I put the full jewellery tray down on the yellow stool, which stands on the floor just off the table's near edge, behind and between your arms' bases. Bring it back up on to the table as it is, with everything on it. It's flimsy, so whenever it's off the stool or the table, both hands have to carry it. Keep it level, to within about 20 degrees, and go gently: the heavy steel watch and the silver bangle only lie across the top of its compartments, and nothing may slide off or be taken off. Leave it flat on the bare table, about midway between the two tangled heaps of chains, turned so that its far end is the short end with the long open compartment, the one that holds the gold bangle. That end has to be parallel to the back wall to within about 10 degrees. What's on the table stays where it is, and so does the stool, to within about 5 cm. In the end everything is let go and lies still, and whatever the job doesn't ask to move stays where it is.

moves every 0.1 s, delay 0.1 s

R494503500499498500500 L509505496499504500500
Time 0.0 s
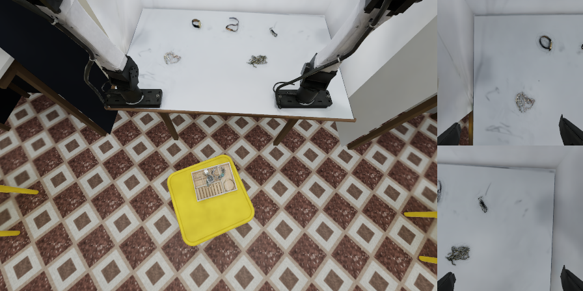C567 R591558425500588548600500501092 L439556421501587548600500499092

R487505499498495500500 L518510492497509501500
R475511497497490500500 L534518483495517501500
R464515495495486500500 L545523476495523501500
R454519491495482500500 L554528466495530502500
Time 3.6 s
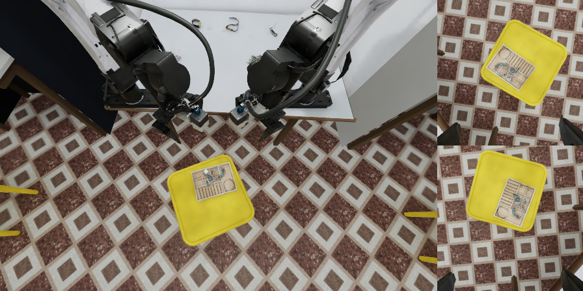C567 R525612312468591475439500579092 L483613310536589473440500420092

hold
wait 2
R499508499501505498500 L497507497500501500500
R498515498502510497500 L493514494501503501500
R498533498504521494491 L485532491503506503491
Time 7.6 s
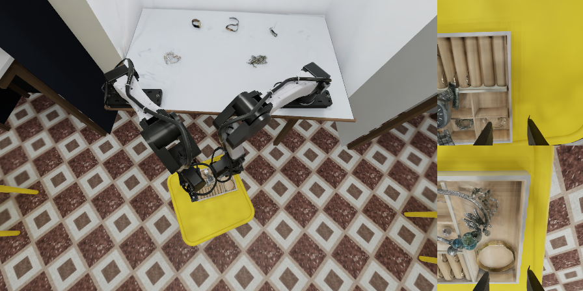C567 R520721305504599490596500529031 L472720293503599486404499472031

R509504507 L501506501
R509505507 L502506499
R509507506501501499500 L502506498
R507508505 L502507498
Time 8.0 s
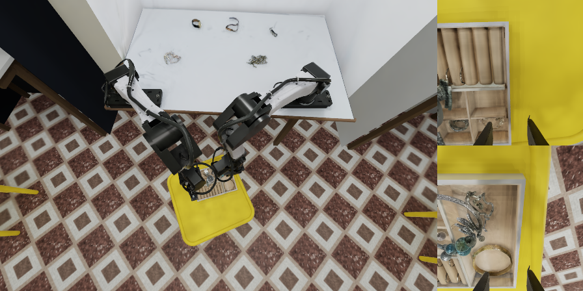C567 R521722306503599490596500529031 L472722294503599486404499472031

R506508504 L502508499
R503507502 L502508499
R500507500 L502508499
R499507499 L502507497
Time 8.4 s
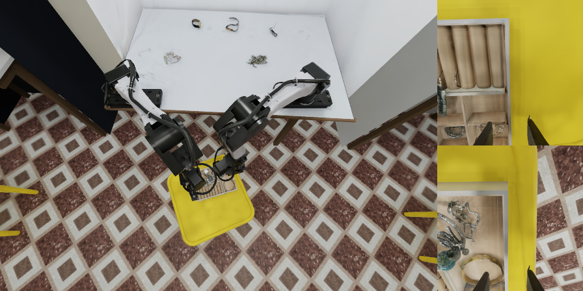C567 R523725307505599491596498528031 L472725294503599486404499472031

R499508499 L502507497
R500508500 L502507497
R500507500 L501507498
R500507500 L501508498
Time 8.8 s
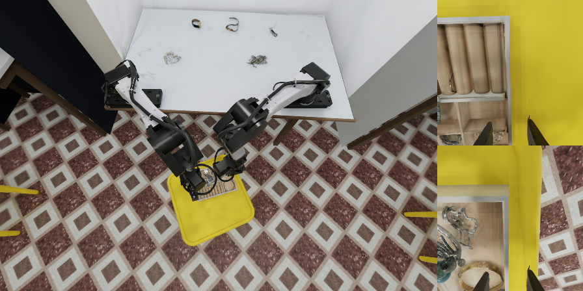C567 R523728307504599491596498528031 L472728294503599486404499472031

R499508499 L501508498
R498508499 L502508497
R499508499 L502508497
R499508499 L502507497
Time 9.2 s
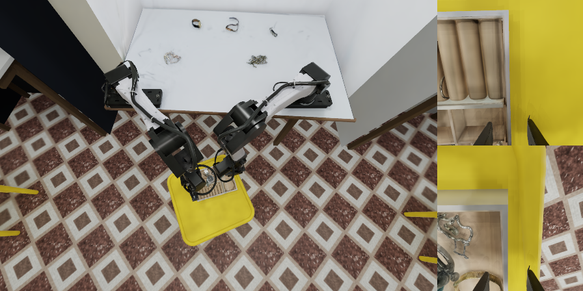C567 R523731307504599491596498528031 L472731294503599486404499472031

R499505499 L501504498
R499502499 L501502498
hold
hold
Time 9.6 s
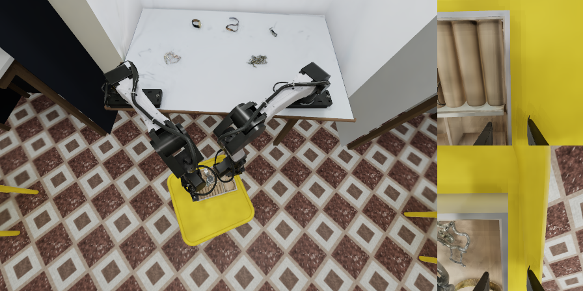C567 R523732307504599490596499528031 L472733294503599486404499472031

hold
hold
R499500499500500500491 L501500499499500499491
R498501499500500500491 L502500499499500500490
R498501499500500500485 L501500500500500500485
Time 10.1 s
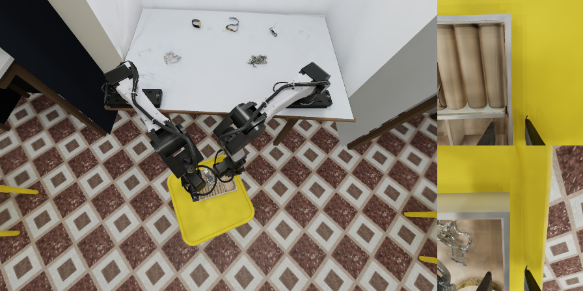C567 R523732307504599490596499528024 L472733293504599485404499472024

R500501501501500500489 L500501501500500500489
R502501502501500499491 L500500501500500500491
R502500502
R501500501501500500492 L501499500500500500492
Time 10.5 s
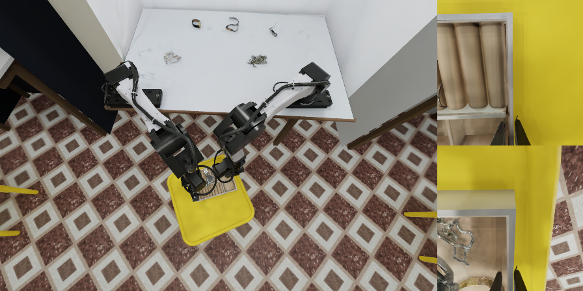C567 R522733306504599490596499528007 L472733294503599485404499472006

R500499501501500500495 L502499501501499499495
R500495501 L502495500
R499491501 L502491500
R499481500500499501500 L503481498500497499500
R498471499500498501496 L505471496500496499496
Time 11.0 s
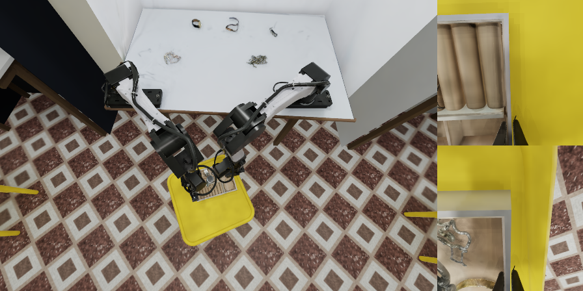C567 R523732307504599490596499528005 L472732294504599486404500472005

R498457495499496501496 L507457488499495500496
R500449491499495501496 L510448481498494500496
R502439486498493501496 L515437473498492500496
R505432482498492500496 L518431467497491500496
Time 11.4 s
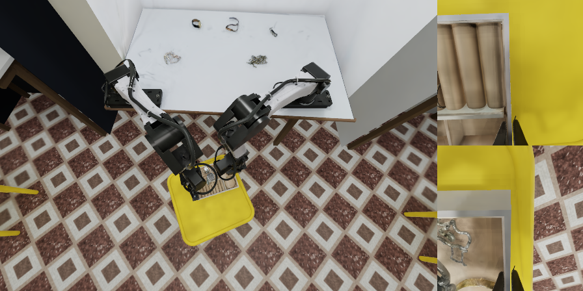C567 R524721309503600493595499531005 L473722294504599488405500469005

R507428478497492500496 L521427461496489499496
R507428475495491500496 L521426458495489499496
R506428476495491500496 L522425458494488499496
R506428477495490500496 L522425459494488498496
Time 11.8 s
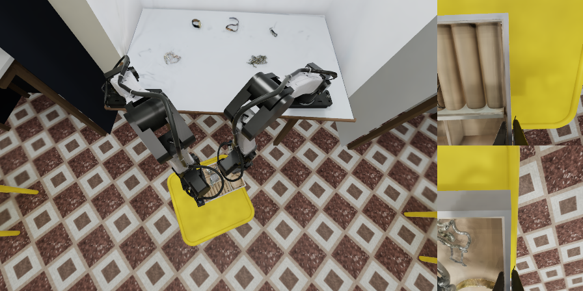C567 R528701305505600496592497540005 L479702286505599491408501461005

R506428479494490501496 L522425459494488498496
R506428479494489501496 L525424458493487498496
R505426482493488501496 L525422460493486498496
R503425484493488501496 L524421461493486498496
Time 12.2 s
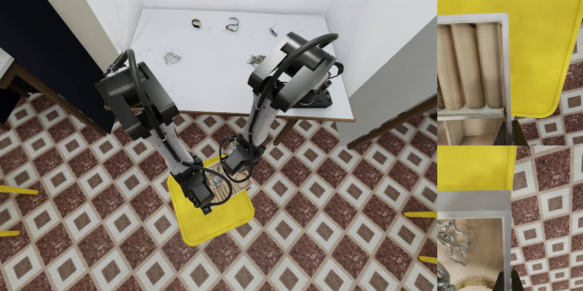C567 R531679303507600498587495549005 L485681278506600493413502451005

R501424488492487501496 L523419466492486498496
R500424491492487501496 L521418470492485497496
R497424499492486501496 L519417477492485497496
R495425505492486501496 L519417484492485497496
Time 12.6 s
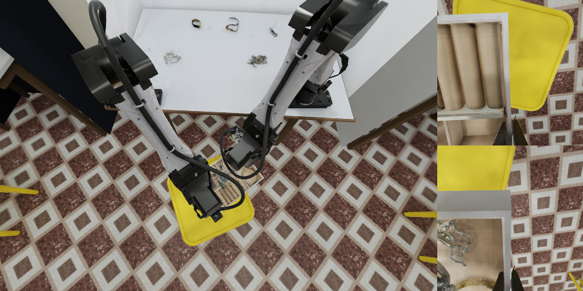C567 R533657303508600499579494561005 L490659272508599495421503439005

R490428515492485501496 L515420493492485498496
R487432521492486502496 L513423500492485498496
R484438530492486502496 L510428510492485498496
R482442536492486502496 L508433516492485498496
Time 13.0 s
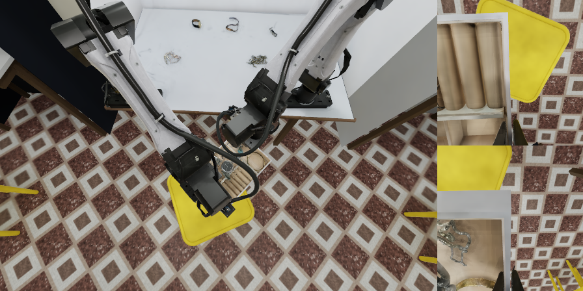C567 R532635311510599499569493572005 L494639275510599497431505428005

R479450543493486502496 L506440524492486498496
R478455548493486502496 L504446530492486497496
R477463553494486503496 L502455537493486497496
R474469558495487504496 L499462544494487498496
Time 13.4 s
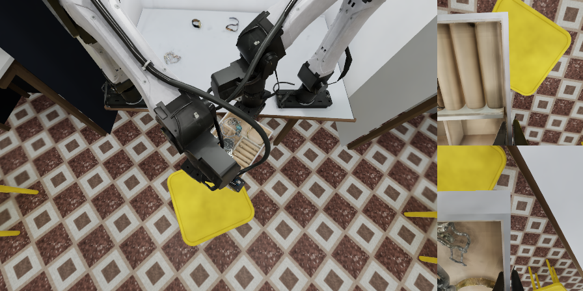C567 R528621328513599497557495582005 L496623286512599496443504418005

R474474561497487505496 L498469547495487498496
R473477564498487505496 L497474551496487498496
R473481566499487505496 L497479554497487498496
R471485567499486505496 L496483555497487498496
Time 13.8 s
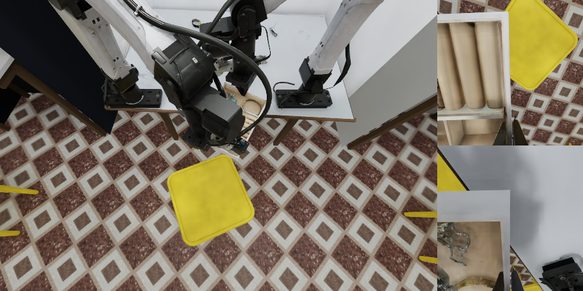C567 R522614351514599495545498589005 L497615305512599496455501410005

R471489568499486505496 L496487556498487498496
R472492568500486505496 L496490557498487497496
R472494568500487505496 L496493558498488497496
R474496568500487504496 L496495558498488497496
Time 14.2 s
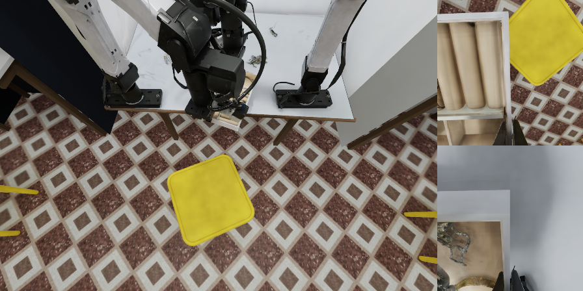C567 R515613371513599496534499594005 L496614323511599496467500406005

R475498568500487504496 L497497559499488496496
R476500567500488503496 L498500560499489496496
R477503567500488503496 L497502561499489496496
R478505567500489503496 L497504561499490496496
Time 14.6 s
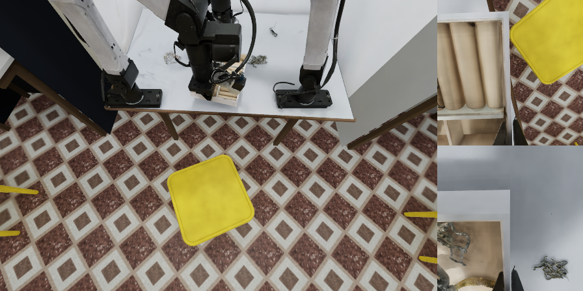C567 R508615395513599498522500598005 L495615344511599498479500402005

R479508566500490503496 L496507561499491496496
R480510565500490503496 L496509560499491495496
R482513561500491503496 L497513557500492496496
R484516557500491503496 L498517553500492497496
